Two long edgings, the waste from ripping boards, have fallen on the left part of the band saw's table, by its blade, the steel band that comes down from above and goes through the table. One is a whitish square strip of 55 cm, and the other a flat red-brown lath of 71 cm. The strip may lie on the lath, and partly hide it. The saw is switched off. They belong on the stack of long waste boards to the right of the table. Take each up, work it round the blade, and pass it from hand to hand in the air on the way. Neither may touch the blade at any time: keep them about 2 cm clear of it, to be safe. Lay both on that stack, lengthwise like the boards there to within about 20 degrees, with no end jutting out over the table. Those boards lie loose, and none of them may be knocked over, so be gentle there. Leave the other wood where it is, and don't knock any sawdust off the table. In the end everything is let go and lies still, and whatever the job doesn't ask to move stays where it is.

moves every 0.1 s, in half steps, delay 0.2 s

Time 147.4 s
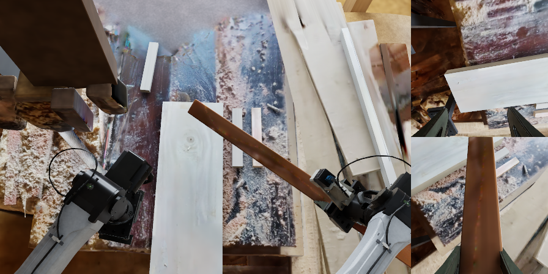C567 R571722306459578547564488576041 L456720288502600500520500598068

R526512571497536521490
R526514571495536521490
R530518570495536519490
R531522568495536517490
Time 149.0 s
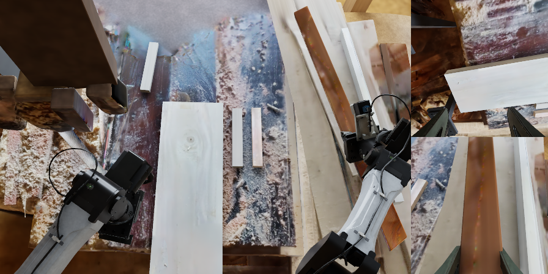C567 R596729349493570571597488522041 L456720288502600500520500598068

R522526521496516499490
R519522515496514499490
R516518514497512496490
R514520514499510496490
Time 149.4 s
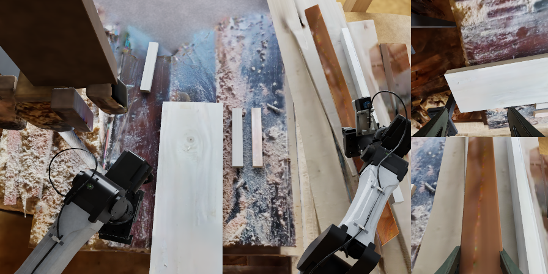C567 R599733353496571571598489516041 L456720288502600500520500598068

R514524512497510496490
R511532508495508497490
R509538505493508497490
R509536503493508497490
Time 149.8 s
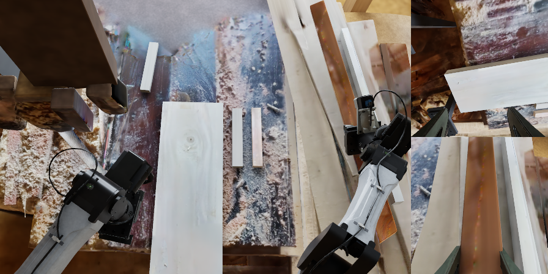C567 R600733354498569572598488514041 L456720288502600500520500598068

R506532501494508499490
R504534497492508499490
R504536497492508499490
R504536497492506499490
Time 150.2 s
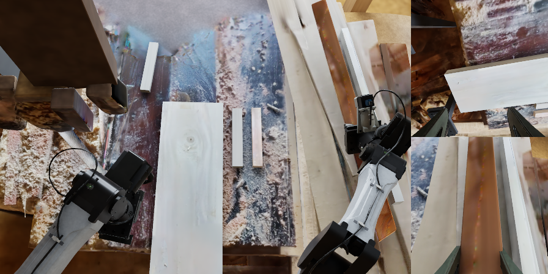C567 R601733355500568573598487513041 L456720288502600500520500598068

R503536495492506499490
R503534493490506502490
R503528493492504501490
R501516496
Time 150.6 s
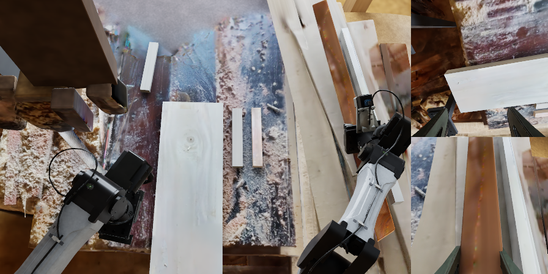C567 R601734356501569572598486512041 L456720288502600500520500598068

R500504498
R498496500
R498496500
R498496500
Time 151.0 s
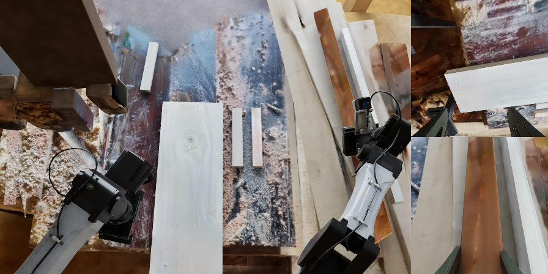C567 R601738355502571570599487510041 L456720288502600500520500598068

R498494500
R498494500
R498496500
R498494502
R498494502
R500494502
R500494502
R500494502
R500494502
R500494502
R500494502
R500494502
R502500500
R504508499500502498490
R504508499
R504516497
R503522495496502499490
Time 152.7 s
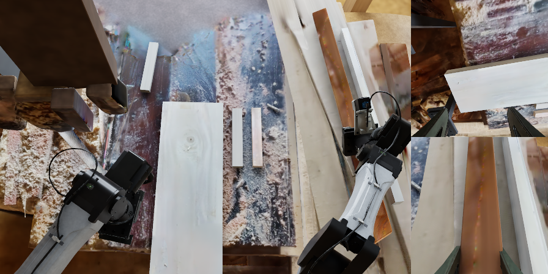C567 R601738355501571570599488511041 L456720288502600500520500598068

R503526495
R501532494494502499490
R503538493494502499490
R503542491494502499490
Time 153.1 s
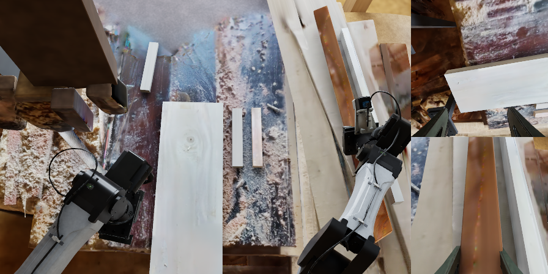C567 R601737355502571571599487510041 L456720288502600500520500598068

R501546492494502499490
R501548492492502501490
R501544492492502501490
R501538492494502499490
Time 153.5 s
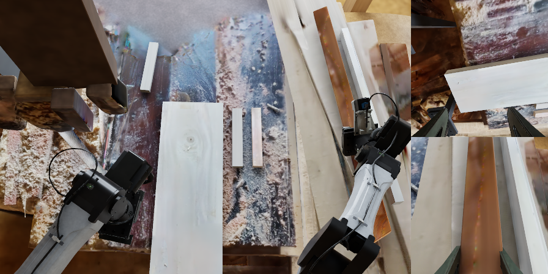C567 R601739355502570571599486510041 L456720288502600500520500598068

R501534492494502499490
R501532492494502499490
R501528494494502499490
R501528492494502499490
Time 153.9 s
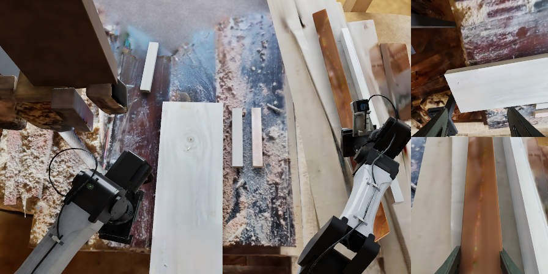C567 R601741355502570571599487510041 L456720288502600500520500598068

R501524494494502499490
R503520495
R504510497
R502510498
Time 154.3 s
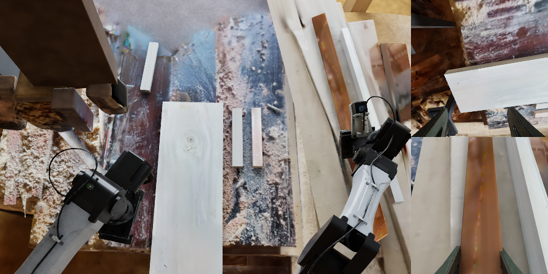C567 R601743355502572570599487510041 L456720288502600500520500598068

R502510498
R502510498
R502510498
R502510498
R502508498
R502510498
R502508498
R502508498
R502508498
R502508498
R502508498
R502508498
R502508498
R502508498
R502506498
R502506498
R500506498498500502518
R500506498498500502518
R500506498498500502516
R497508496
R497506496
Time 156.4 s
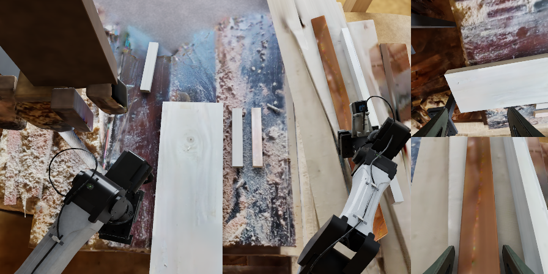C567 R602743355504571570598485510057 L456720288502600500520500598068

R497506496
R497496494
R497482492
R496462490
R494440489
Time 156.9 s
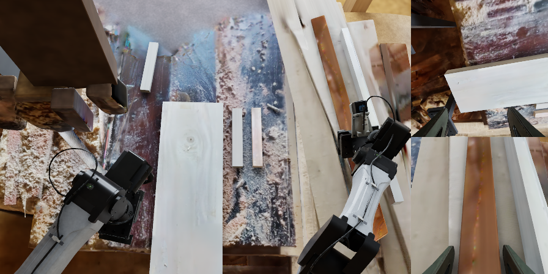C567 R602743355503572570599486510058 L456720288502600500520500598068

R494420489506500497500
R496398490509500494500
R497386492513502492500
R499372496517502491500
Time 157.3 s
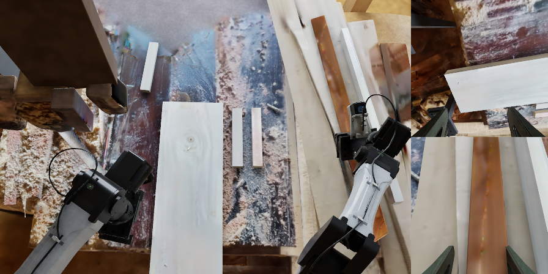C567 R599743352499576565599491512058 L456720288502600500520500598068

R502374502520502489500
R505378507522500488500
R503388508522500488500
R503396508520500489500
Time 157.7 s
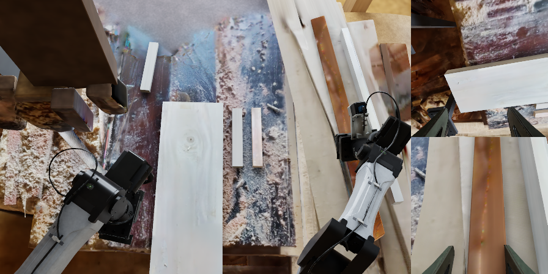C567 R598741350498578562599493512058 L456720288502600500520500598068

R503400508520500489500
R503400508520500489500
R503406506520500489500
R501428504515500493500
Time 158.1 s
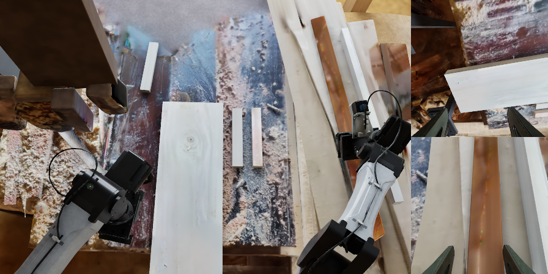C567 R599738350499577563599492511058 L456720288502600500520500598068

R501460504510500496500
R500494502
R500514500
R500514498
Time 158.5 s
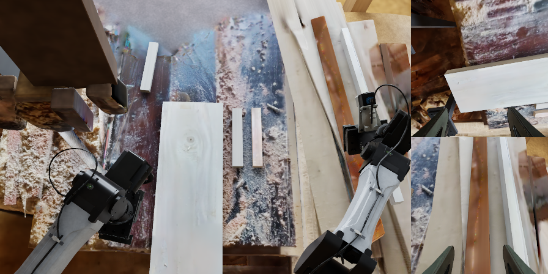C567 R599726351503572570598485511058 L456720288502600500520500598068

R500516498
R500516498
R500516498
R500516498
R500516498
R499516496
R500514498
R500510498
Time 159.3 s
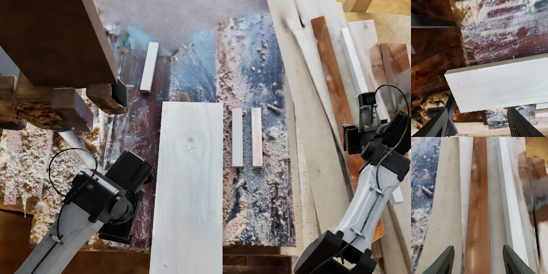C567 R599726351503571570598485511058 L456720288502600500520500598068

R502506500
R500506500
R500504500
R500506500
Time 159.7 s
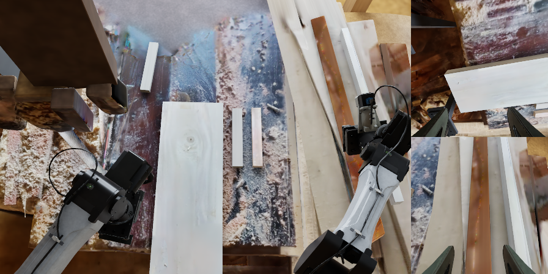C567 R599726351503572570598486511058 L456720288502600500520500598068

R500504500
R500504500
R500504500
hold
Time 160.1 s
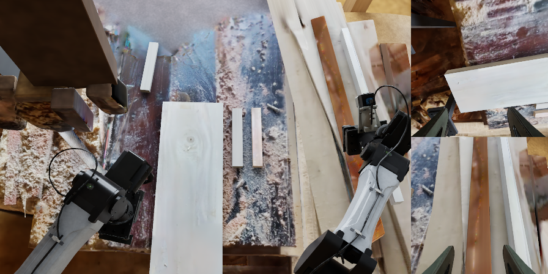C567 R599726351503572570598486511058 L456720288502600500520500598068

hold
R500504500
hold
hold
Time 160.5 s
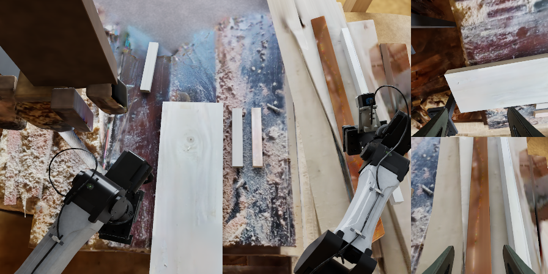C567 R599726351503572570598486511058 L456720288502600500520500598068

hold
hold
hold
hold
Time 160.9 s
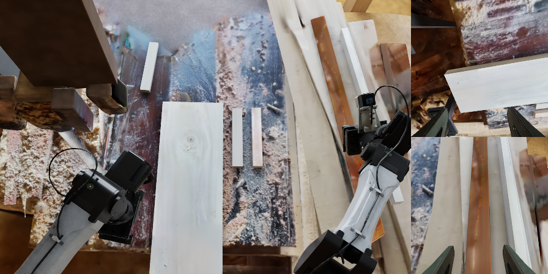C567 R599726351503572570598486511058 L456720288502600500520500598068

done
